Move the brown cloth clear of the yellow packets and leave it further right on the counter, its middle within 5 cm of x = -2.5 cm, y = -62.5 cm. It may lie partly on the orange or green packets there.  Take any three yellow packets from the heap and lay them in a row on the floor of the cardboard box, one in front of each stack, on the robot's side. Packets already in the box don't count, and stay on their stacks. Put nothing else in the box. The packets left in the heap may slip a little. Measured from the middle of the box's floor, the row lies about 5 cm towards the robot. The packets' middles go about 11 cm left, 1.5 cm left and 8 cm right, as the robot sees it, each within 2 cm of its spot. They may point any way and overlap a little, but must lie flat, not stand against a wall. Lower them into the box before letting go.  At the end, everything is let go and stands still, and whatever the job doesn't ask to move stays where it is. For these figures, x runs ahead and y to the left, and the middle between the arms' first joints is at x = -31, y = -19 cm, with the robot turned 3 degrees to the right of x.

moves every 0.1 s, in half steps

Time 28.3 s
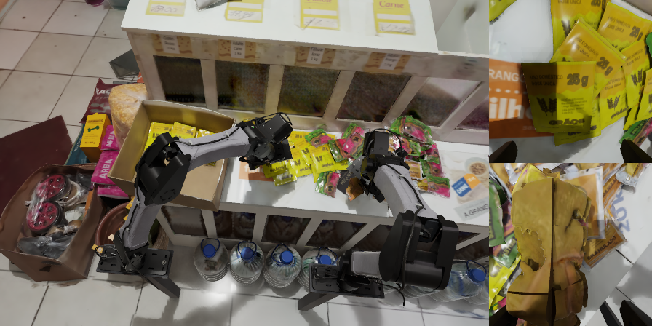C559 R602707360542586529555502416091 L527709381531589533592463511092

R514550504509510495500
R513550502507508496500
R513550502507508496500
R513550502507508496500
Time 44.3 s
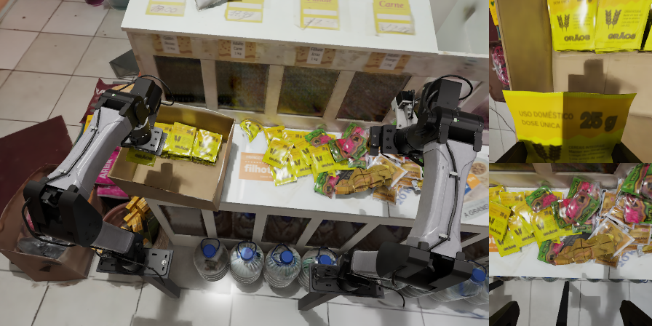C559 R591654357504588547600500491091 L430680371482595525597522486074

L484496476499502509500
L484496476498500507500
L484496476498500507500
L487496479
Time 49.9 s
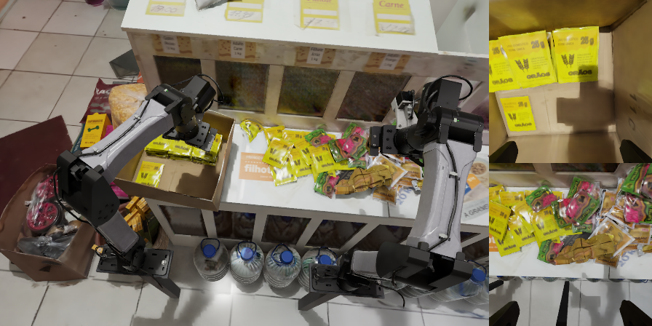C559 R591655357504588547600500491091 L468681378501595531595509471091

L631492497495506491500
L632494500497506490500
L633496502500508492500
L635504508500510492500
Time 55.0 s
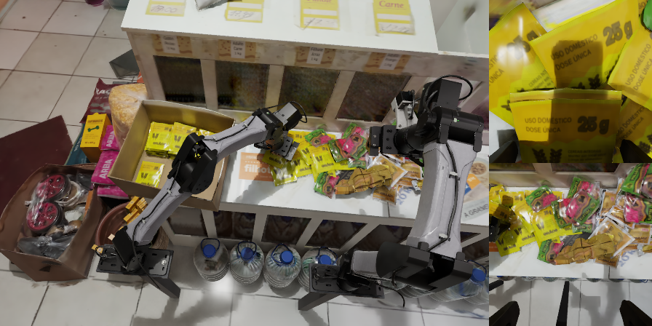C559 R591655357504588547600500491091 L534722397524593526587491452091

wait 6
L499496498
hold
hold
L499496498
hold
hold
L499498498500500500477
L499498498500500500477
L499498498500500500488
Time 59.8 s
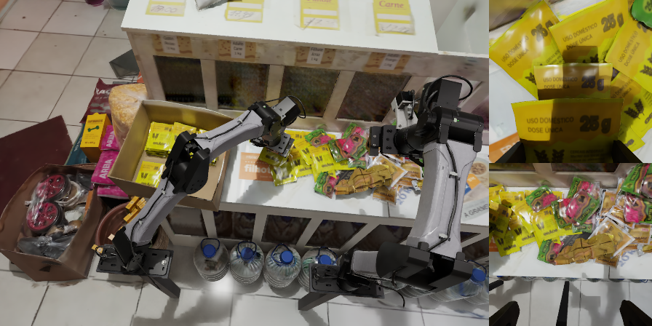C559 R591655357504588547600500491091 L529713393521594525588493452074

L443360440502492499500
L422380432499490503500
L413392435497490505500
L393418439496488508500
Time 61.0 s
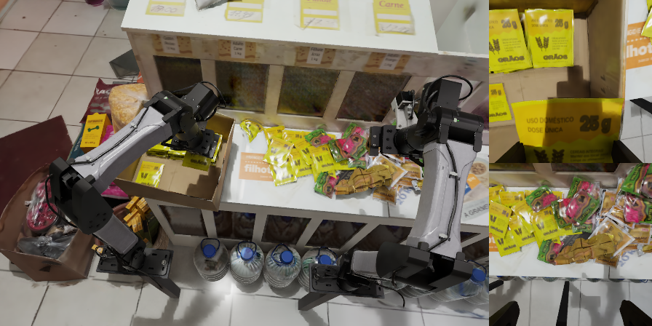C559 R591655357504588547600500491091 L467680369509596526597498475074

L371500484499494504500
L392502484
L409504483494500502500
L437506486494504502500
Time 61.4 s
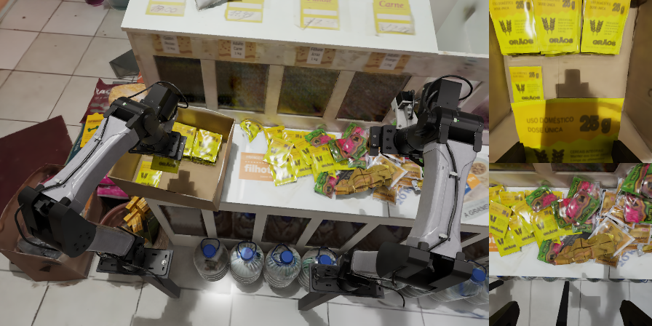C559 R591655357504588547600500491091 L448679366504596528598501482074

L459506490496506499500
L486506494495510497500
L502504499496510495500
L511504503496508495500
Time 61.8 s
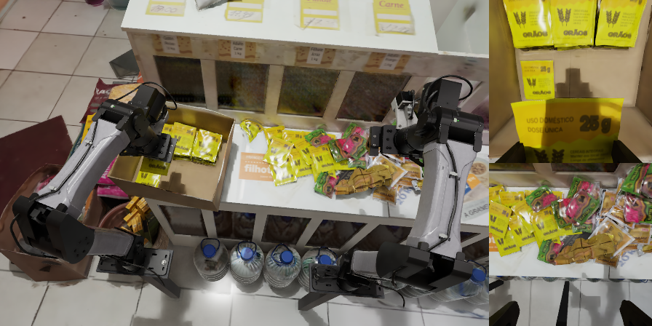C559 R591655357504588547600500491091 L441679365502596527598503482074

L514504504496506493500
L512504505496506493500
L512504505496506493500
L510504505498504494500
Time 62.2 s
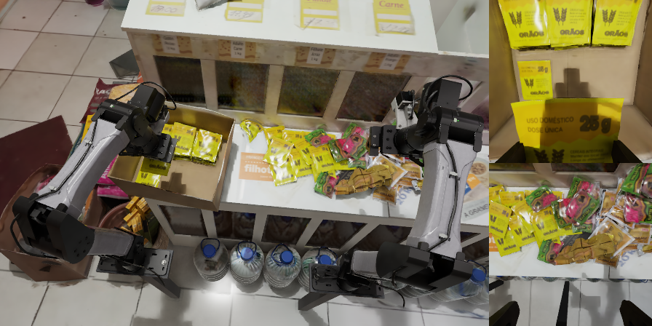C559 R591655357504588547600500491091 L442679365504596526598501480074

L510502505
L506502506
L504502507
L502502508
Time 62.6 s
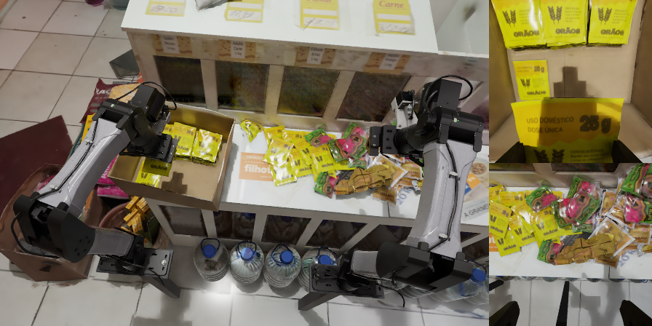C559 R591655357504588547600500491091 L443680364506597525598500479074

L502500506
L502498506
L502496506
L502496506
L502496506
L502496506
L502496506
L501496504
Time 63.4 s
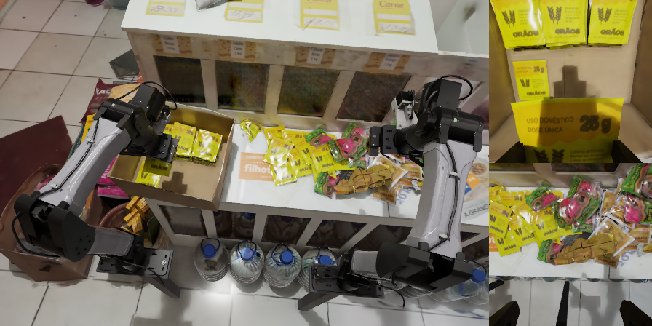C559 R591655357504588547600500491091 L443680365506597525598500479074

L501496504
hold
hold
hold
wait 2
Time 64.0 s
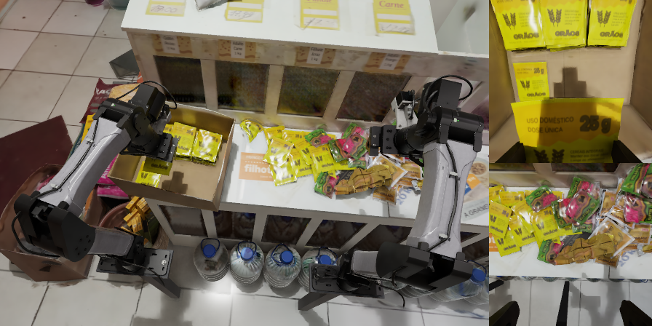C559 R591655357504588547600500491091 L443679365506597525598499479074

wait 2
L499536511504500501500
L502572520508500500500
L504622532510500499500
L504646541516500499500
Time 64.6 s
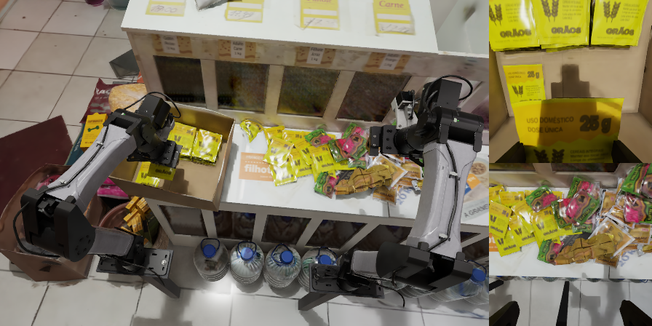C559 R591655357504588547600500491091 L443689366506597525598500479074

L508642552522500497500
L511636562522500497500
L509616562520500498500
L507600556516500499500
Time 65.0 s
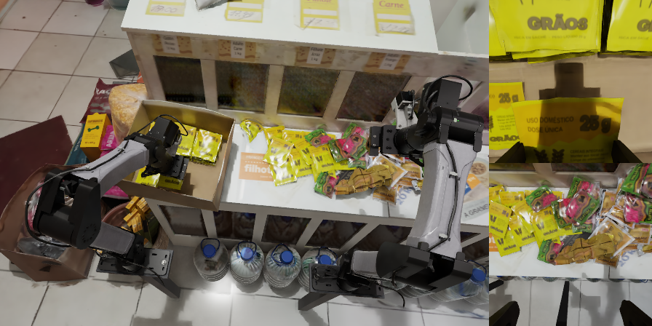C559 R591655357504588547600500491091 L445715372507596528598499479074

L502574539516500499500
L497558524513500500500
L491550505511500501500
L488550495507498502500
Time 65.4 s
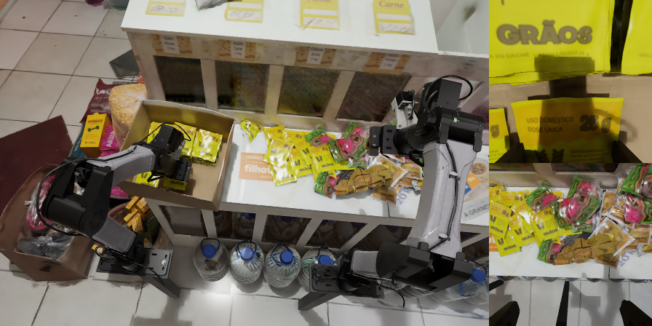C559 R591655357504588547600500491091 L446724375509594533598498479074

L487540492
L487526493
L488516495
L487514493
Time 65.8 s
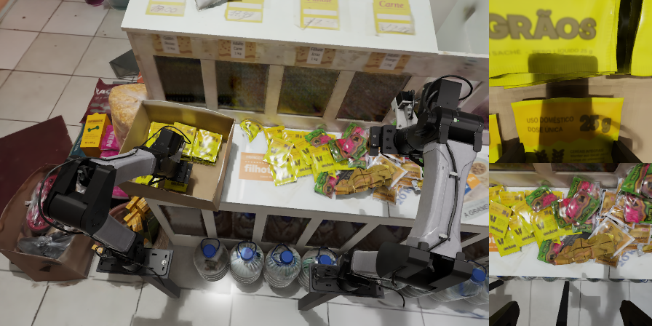C559 R591655357504588547600500491091 L446726376510593535598498479074

L486516488497498505514
L485516486495498506510
L487516485495500506505
L491510490
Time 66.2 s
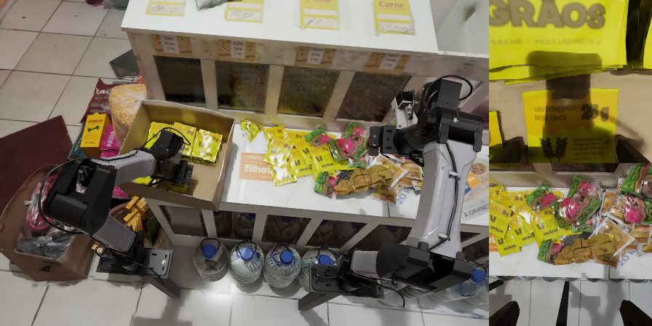C559 R591655357504588547600500491091 L445727375508593535598499479084

L494508494
L497504497
hold
hold
hold
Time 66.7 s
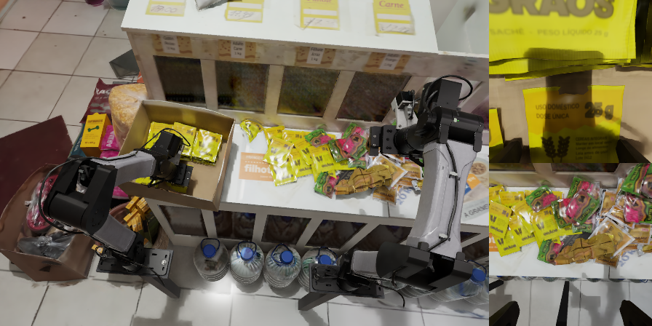C559 R591655357504588547600500491091 L445728374507594534598500479084

hold
hold
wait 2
L498466492
L497430484
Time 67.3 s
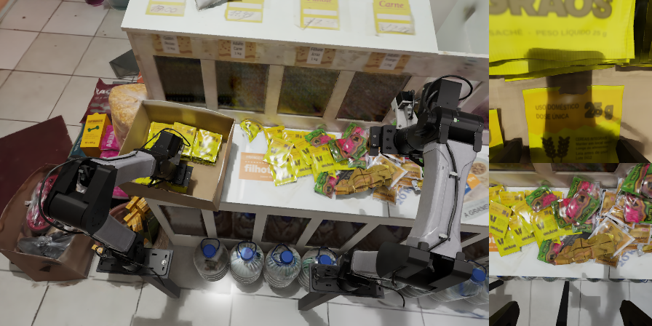C559 R591655357504588547600500491091 L444728373507594533598500479084

L507380481
L521334487
L539316492503500497500
L547326477497502499500
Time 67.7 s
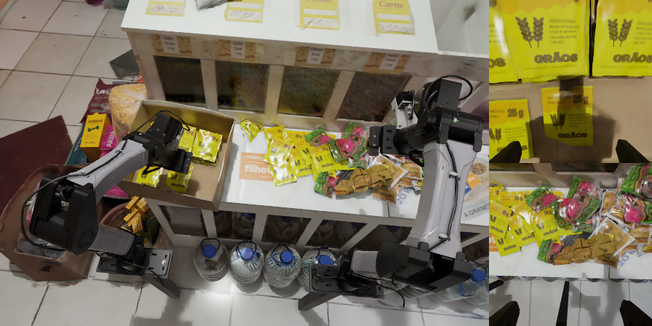C559 R591655357504588547600500491091 L449704376509592538597500477084

L559348467490500501500
L568360464488498502500
L595396476488502502508
L615434487488504502508
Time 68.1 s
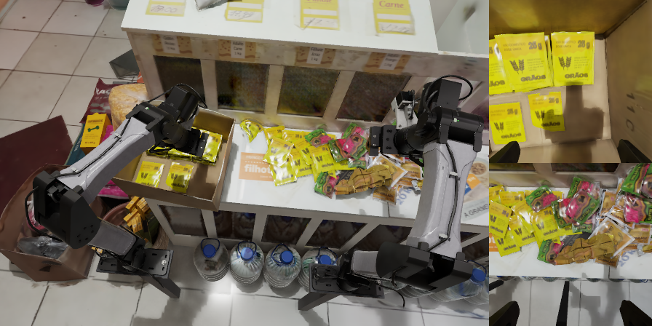C559 R591655357504588547600500491091 L464682376513591538596499471089

L629474497488506502505
L638486507491506499500
L643486516495504497500
L649482520498504494500
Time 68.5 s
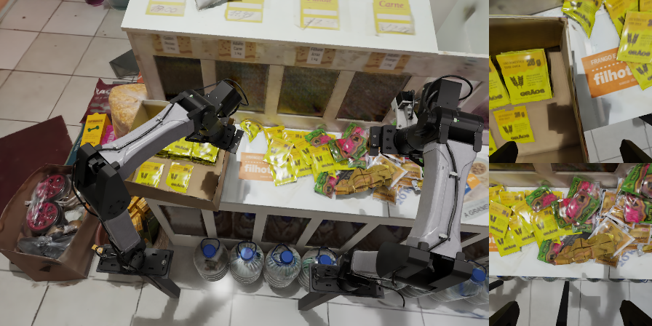C559 R591655357504588547600500491091 L489682379515593533593498464091

L650492524500506494500
L646504523500508494500
L632536528499508496500
L623560531499506496500
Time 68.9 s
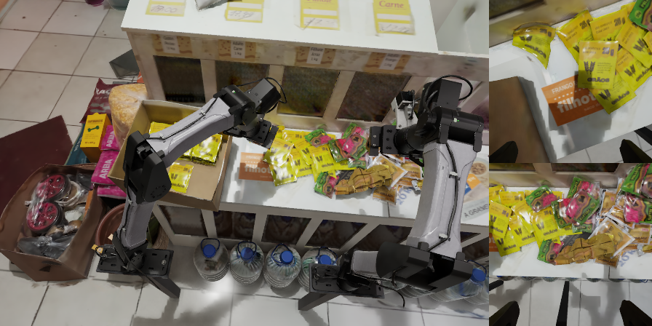C559 R591655357504588547600500491091 L513687385519593533590496457091

L606586532499506496500
L599596536500506494500
L593584536503506491500
L591566536506506486500
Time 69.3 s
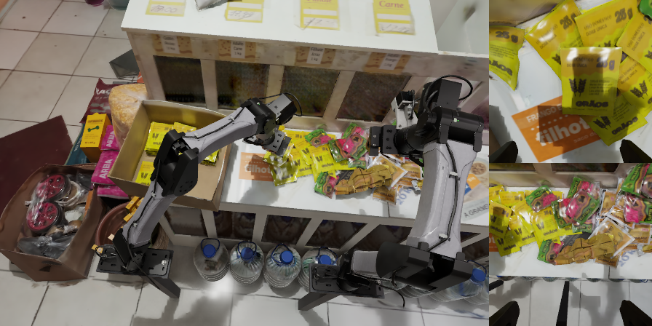C559 R591655357504588547600500491091 L523706391516594529590498456091

L580538527507506483500
L571520518508508485500
L555498508506506486500
L547486502504506486500
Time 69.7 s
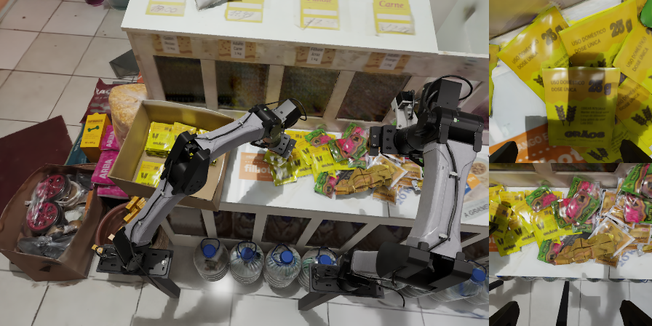C559 R591655357504588547600500491091 L529713395519593531589497455091

L537482497503506489500
L534482496503504489500
L532486494501504491500
L531488492501504491500
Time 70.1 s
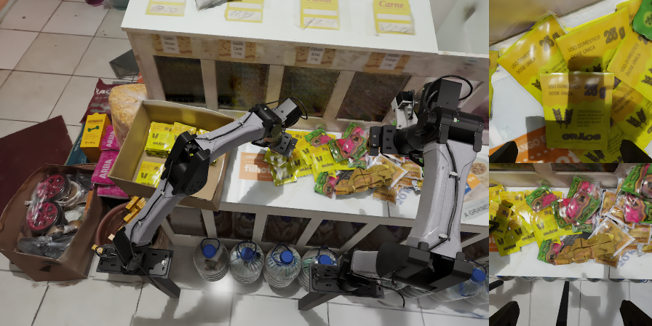C559 R591655357504588547600500491091 L530712395520593532589496454091

L527490492500504494500
L517496493
L508500498
hold
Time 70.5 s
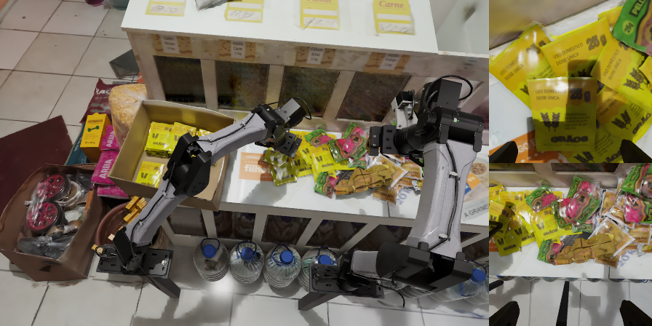C559 R591655357504588547600500491091 L534711394523592532588494453091

L496504499
L496502499
L496502499
L496502499
L496500499
L496502499
L496502499
L496502499
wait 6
L493520492494500502500
L489540487489502506500
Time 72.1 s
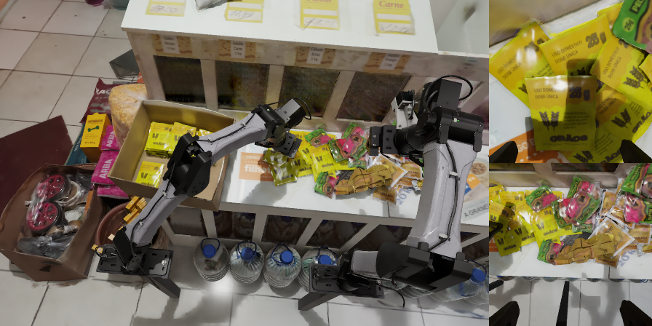C559 R591655357504588547600500491091 L533712394523592531588494452091

L487554485485502507500
L491556486485502507500
L491556492487500506500
L491552497491500505500
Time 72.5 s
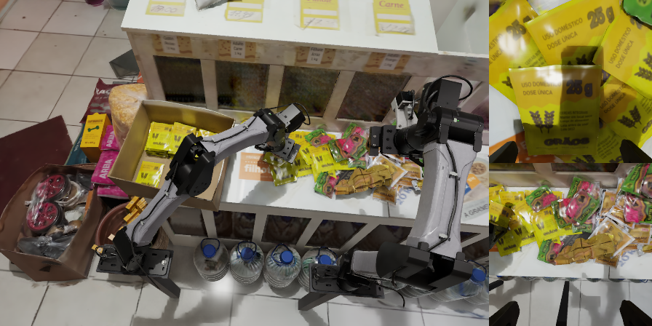C559 R591655357504588547600500491091 L533718392521594526587493452091

L490544503495500504500
L492538509
L497528511
L500522513
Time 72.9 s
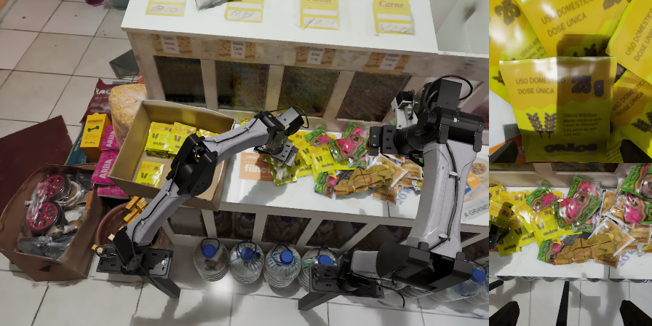C559 R591655357504588547600500491091 L532722391519595524588494452091

L501516510
L501512510
L501512510
L501512510
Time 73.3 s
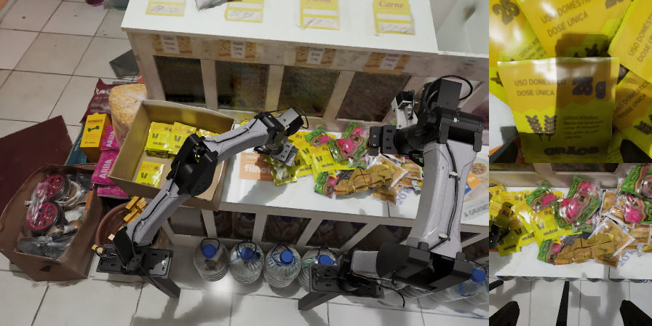C559 R591655357504588547600500491091 L532723392519595524588494452091

L500510508
L502506506
L503504501
hold
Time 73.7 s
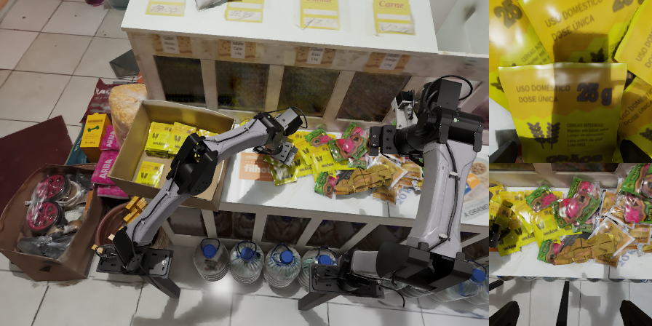C559 R591655357504588547600500491091 L532724393520595524588493453091

hold
L502500499500500500477
L502500499500500500477
L500500500500500500488
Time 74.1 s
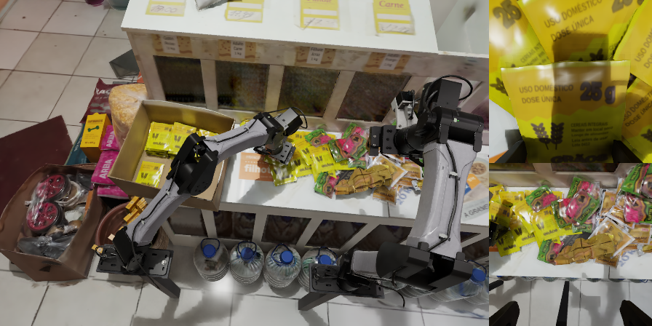C559 R591655357504588547600500491091 L532724393520595524588493453075

L500500500500500500494
L500500500500500500494
L500500500500500500495
L500500500500500500505
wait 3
L499468490
L496438480
L481400466
L467362456499498498500
L447320443501494496500
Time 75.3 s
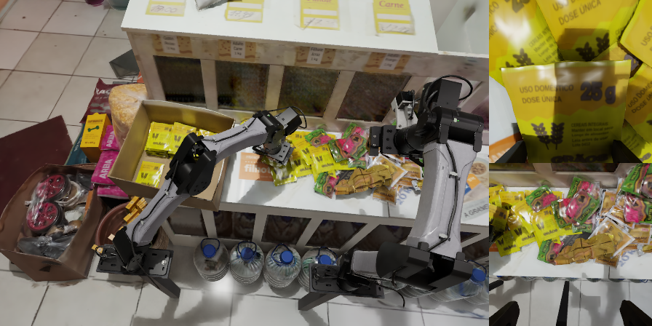C559 R591655357504588547600500491091 L529720390517596522588495453074

L431292434501492491500
L411294423501490491500
L396318417498490494500
L374360414495486497500
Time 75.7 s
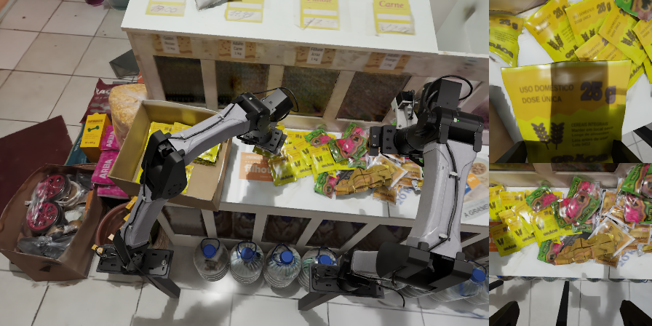C559 R591655357504588547600500491091 L518692382522594525589491455074

L356392415491484499500
L340426418489482497500
L331442429492478494500
L333454435493478492500
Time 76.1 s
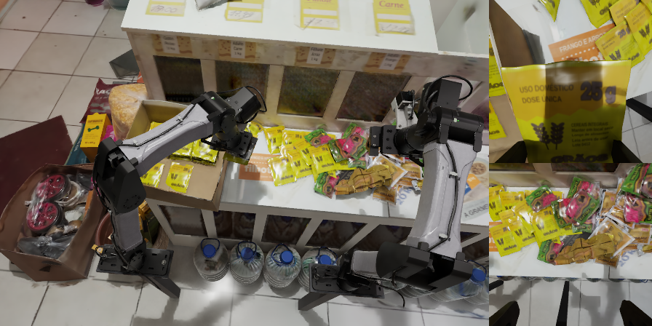C559 R591655357504588547600500491091 L497685371518596521592491462074

L346460437497478490500
L371462444498482488500
L388468449499486490500
L415472457500492492500
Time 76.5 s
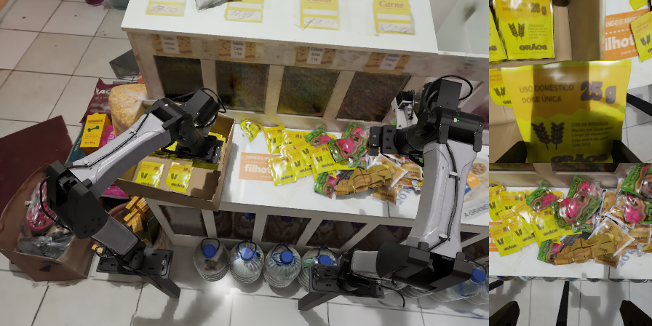C559 R591655357504588547600500491091 L475682365519596521595486474074

L433478460498496494500
L458482467
L474482470
L483482474
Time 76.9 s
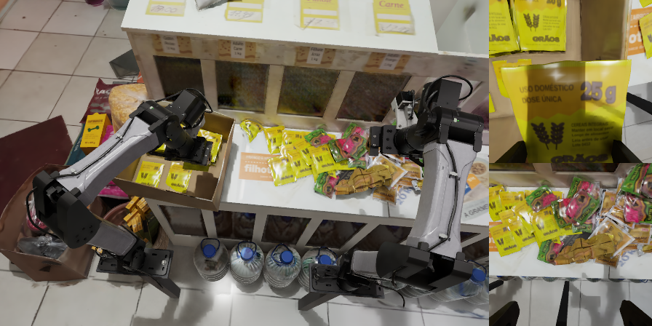C559 R591655357504588547600500491091 L468682363521596520596484476074

L486482475
L484482476
L484482476
L487484479
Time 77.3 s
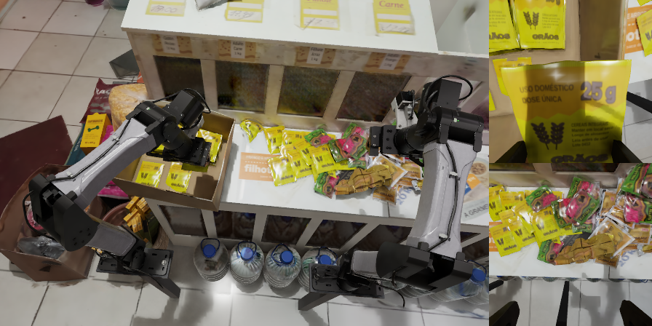C559 R591655357504588547600500491091 L468681361521596520596484475074

L489490487
L496498495
L499504498
L501502502
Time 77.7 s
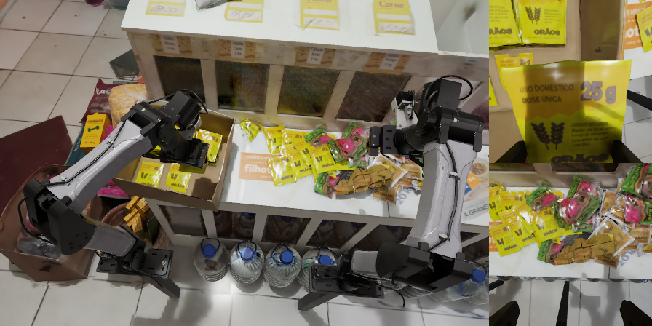C559 R591655357504588547600500491091 L466679359522596520596484475074

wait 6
L494536508
L488572514503500501500
L482618522506502500500
L488630535515502493500
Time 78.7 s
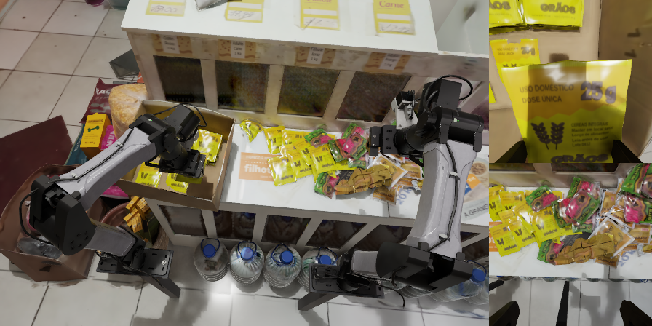C559 R591655357504588547600500491091 L461695358516598513597487478074

L509626550522504489500
L532616561525504486500
L549594564527504485500
L552586559521504487500
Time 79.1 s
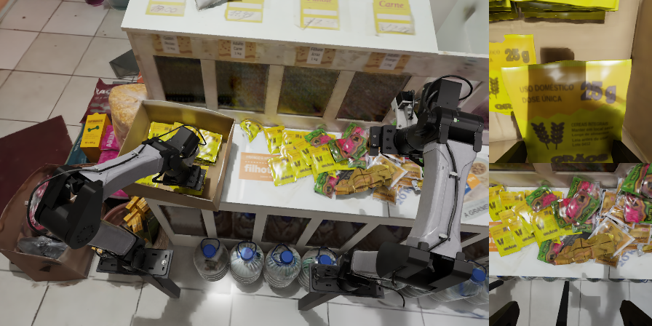C559 R591655357504588547600500491091 L461717360517597515596487477074

L544562547519502488500
L538546534517502488500
L531536520516502491500
L526536511512500492500
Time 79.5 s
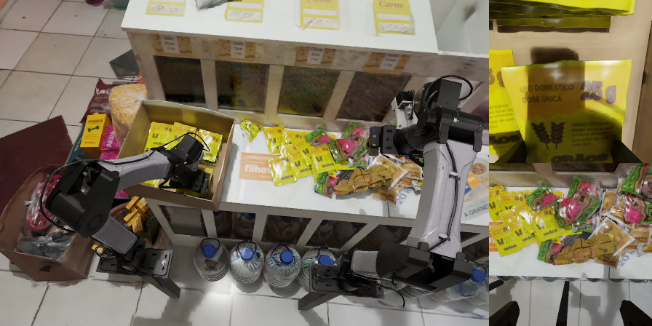C559 R591655357504588547600500491091 L463726362520596519596486475074

L522524510509500495500
L519512513509498495500
L517502515509498495500
L514502512507498496500
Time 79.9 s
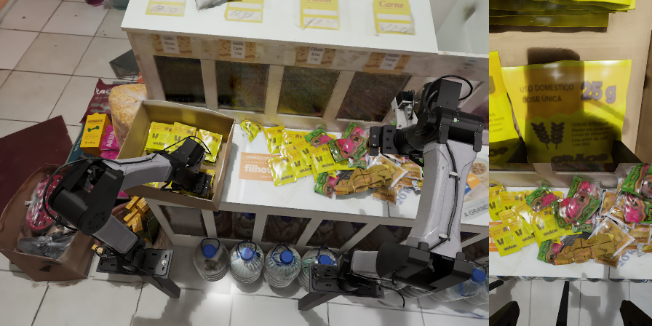C559 R591655357504588547600500491091 L464728363521596521595485474074

L509504508506498498514
L504504507504498499510
L502504506504498499505
L499504504
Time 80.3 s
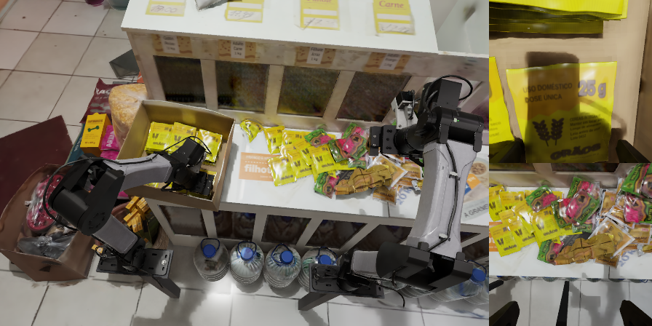C559 R591655357504588547600500491091 L465728363522595522595484474084

L499504503
L499502503
L499502504
L499502504
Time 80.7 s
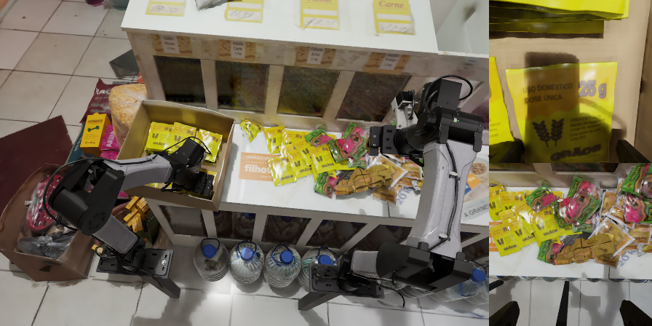C559 R591655357504588547600500491091 L465728364522595523595484474084

hold
L495470497
L491438492
L484390488501500504500
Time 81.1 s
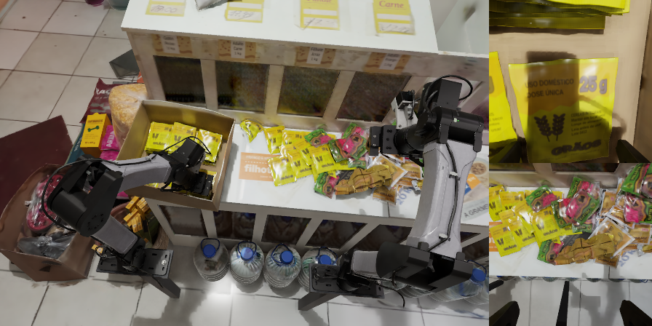C559 R591655357504588547600500491091 L465725363522595522595484475084

L481346491504498505500
L474326491507496510500
L459334482504494520500
L446352469500492525500
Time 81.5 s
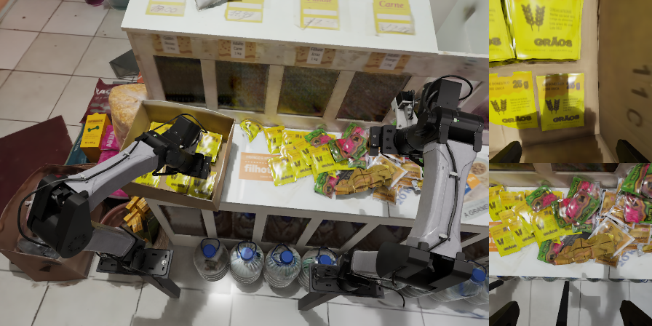C559 R591655357504588547600500491091 L465699366522593530596485475084

L442360464496492528500
L444376463496492526500
L447388464498494526500
L452418467496494522500
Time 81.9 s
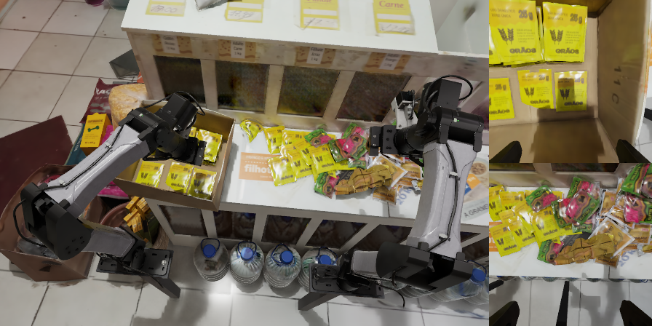C559 R591655357504588547600500491091 L462679365514593533597493477084

L455440470496496520500
L463468474495496516500
L473484479494498514500
L478490484495498512500
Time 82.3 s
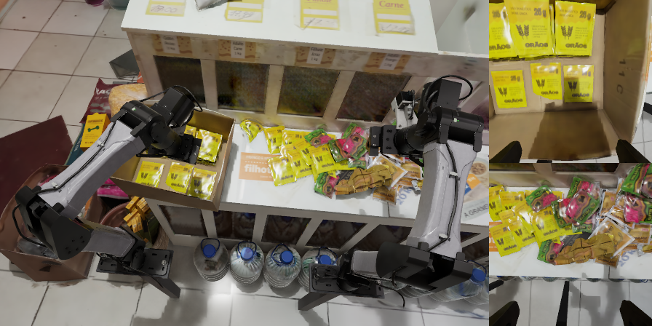C559 R591655357504588547600500491091 L459675363510594532598497478084

L484488488499498509500
L487486492500498506500
L487484493
L490486495
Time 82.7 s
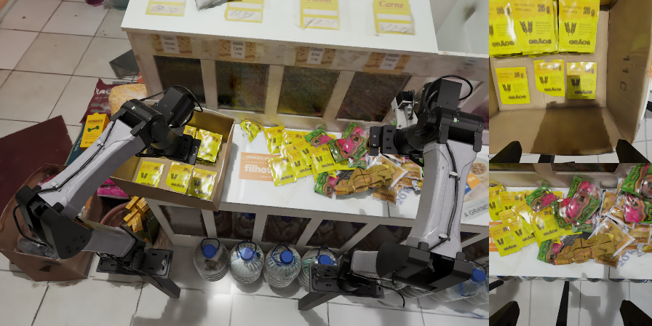C559 R591655357504588547600500491091 L458674362507595531598499479084

L492492496
L495498497
hold
hold
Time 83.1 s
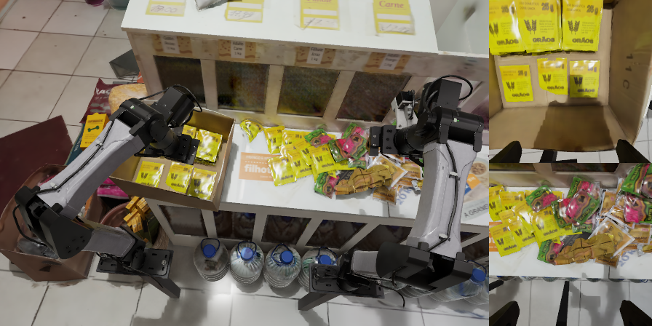C559 R591655357504588547600500491091 L457673361506595531598501479084

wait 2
L490528516498500501500
L479558532
L466604553492500502500
L461634569490502503500
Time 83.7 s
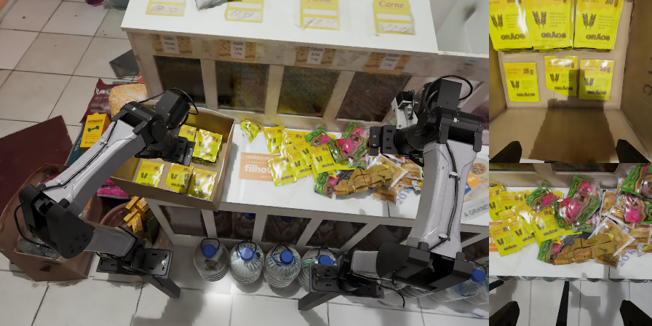C559 R591655357504588547600500491091 L451683365500596527598504483084

L473646574493506498500
L486648569498510494500
L502634552505512490500
L513618540508512487500
